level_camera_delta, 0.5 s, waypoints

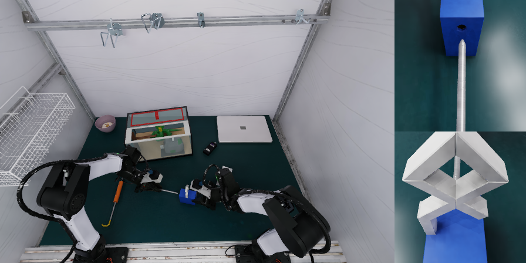R -23 805 343, -83 54 16, 20 0 98, 36. L -190 802 380, 76 63 -17, -23 1 -97, 16. Camera 856, -1 74 67, 100 2 0

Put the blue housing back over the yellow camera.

R500500500500500500489 L502499502499498498484
